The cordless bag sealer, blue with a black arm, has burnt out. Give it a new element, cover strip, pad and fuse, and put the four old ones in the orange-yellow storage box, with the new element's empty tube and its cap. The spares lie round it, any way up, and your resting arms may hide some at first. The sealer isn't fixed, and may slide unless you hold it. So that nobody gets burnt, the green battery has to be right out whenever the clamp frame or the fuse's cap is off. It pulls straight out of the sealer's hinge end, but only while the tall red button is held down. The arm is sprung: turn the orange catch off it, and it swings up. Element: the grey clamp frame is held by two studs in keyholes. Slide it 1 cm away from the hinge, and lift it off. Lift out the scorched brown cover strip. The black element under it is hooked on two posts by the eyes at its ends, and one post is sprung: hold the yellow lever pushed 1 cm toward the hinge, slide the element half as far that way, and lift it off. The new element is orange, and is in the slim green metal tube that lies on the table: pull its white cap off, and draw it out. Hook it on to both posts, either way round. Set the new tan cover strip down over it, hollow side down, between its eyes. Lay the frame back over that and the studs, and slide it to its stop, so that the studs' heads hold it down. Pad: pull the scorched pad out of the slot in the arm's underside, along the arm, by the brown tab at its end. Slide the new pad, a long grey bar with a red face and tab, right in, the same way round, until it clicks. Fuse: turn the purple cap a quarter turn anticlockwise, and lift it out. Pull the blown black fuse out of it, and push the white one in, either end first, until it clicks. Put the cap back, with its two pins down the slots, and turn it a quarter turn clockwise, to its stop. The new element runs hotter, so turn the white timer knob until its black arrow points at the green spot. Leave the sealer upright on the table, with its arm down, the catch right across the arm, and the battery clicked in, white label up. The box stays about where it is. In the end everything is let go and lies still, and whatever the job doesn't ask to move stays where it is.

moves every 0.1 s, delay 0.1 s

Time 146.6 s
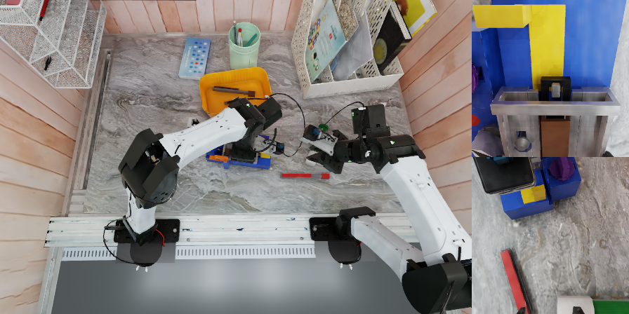C572 R555670310448582521538501592029 L507690315494600497489496401058

L503500498
L501500498
L501500498
L501500498
hold
hold
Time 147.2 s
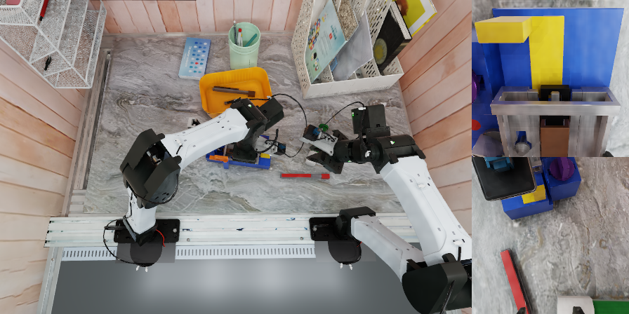C572 R555670310448582521538501592029 L508691314494600497489496401058

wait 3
L499500501
L498500503
L499500503
L499500502
hold
L500499501
L499498502
L499497502
L499496501
L500495501
L500493501
L500491501
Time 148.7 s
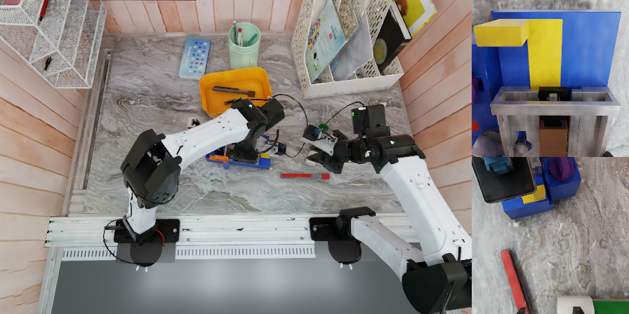C572 R555670310448582521538501592029 L508690314494600496490496401058

L500491501
L499491501
L499491502
L499492501
L499491501
L499492501
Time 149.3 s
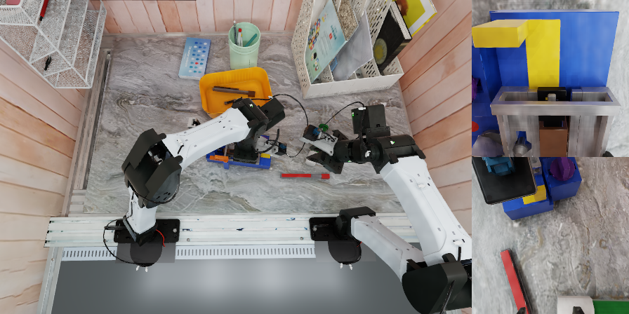C572 R555670310448582521538501592029 L508690314494600496490495401058

L499492501
L499493501
L499494502
L500494502
L500495503
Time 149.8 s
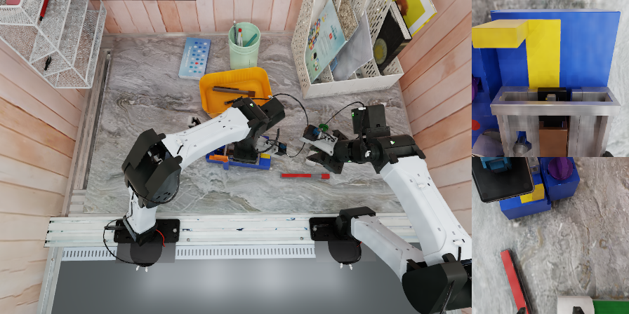C572 R555670310448582521538501592029 L508690313493600494490494401058

L500495503
L501495503
L501495503
L501495503
L500496502
L500497502
L500497502
L500497501
L500497501
L500498501
hold
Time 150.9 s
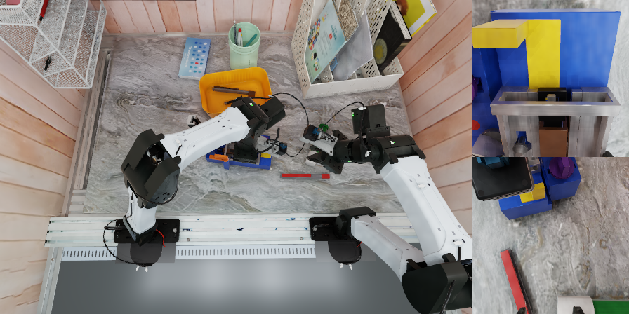C572 R555670310448582521538501592029 L508688314495600495489495401058

hold
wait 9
L499504500
L499506500
L499509500
L498511499
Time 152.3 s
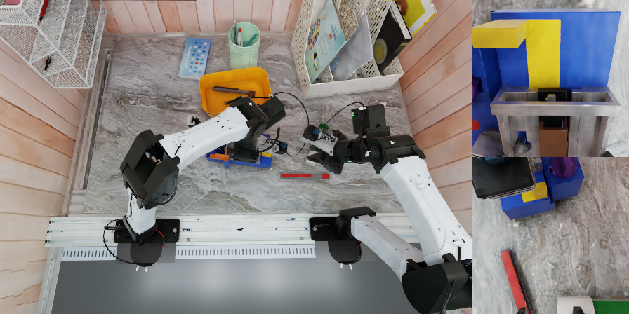C572 R555670310448582521538501592029 L509689314495600496489496401058

L498509499500500501523
L499506499500500501523
L500506499499500500515
L500512496497500501500
L501516495495500501500
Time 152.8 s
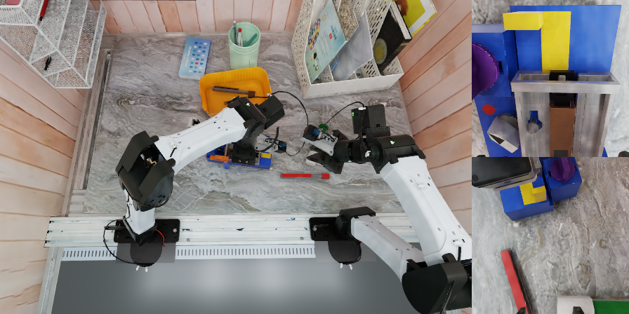C572 R555670310448582521538501592029 L508687316496600501489501401080

L501516495495500502500
L496508493494500502500
L492500491494500503500
L491492492495500502506
L492485494496500501506
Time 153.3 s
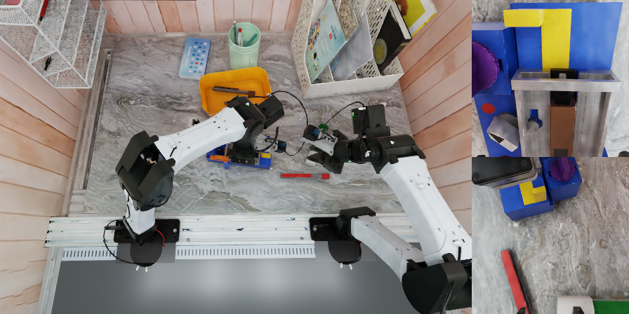C572 R555670310448582521538501592029 L507687315494600499490499401082

L496485496497500500500
L499487497
L499491496
L499493495
L500493495
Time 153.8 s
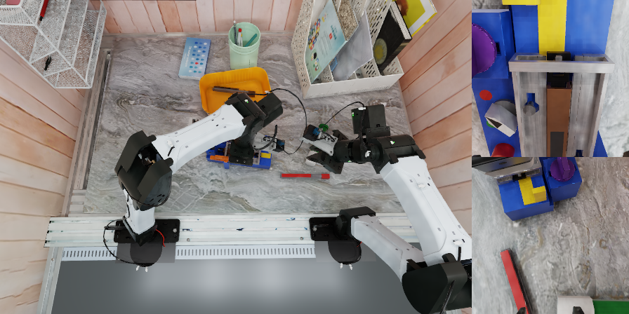C572 R555670310448582521538501592029 L506685315493600498490498400085

L500493496
L501494497
L501495498
L501498499
hold
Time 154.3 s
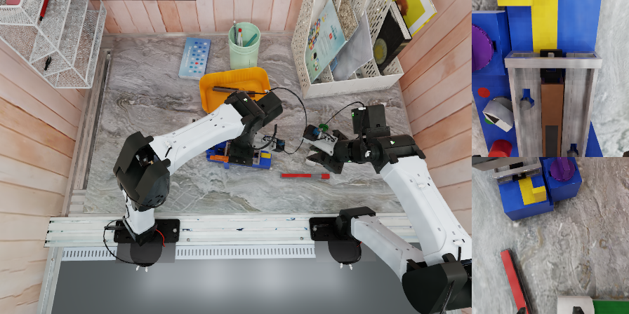C572 R555670310448582521538501592029 L506683314494600497490496401085

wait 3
L503507501
L505512501
L506515501
L507517500
L506520499
